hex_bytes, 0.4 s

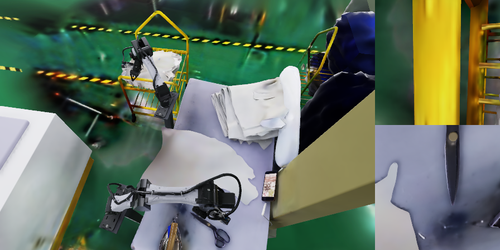R 76 974 148, -1 100 -2, -57 -2 -82, 43. L -427 1256 1163, -40 88 -25, 15 33 93, 22. Camera 1143, 1 86 51, 100 -1 0

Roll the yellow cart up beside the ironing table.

80080080080080080086092862F91E8057FA7D6FFF
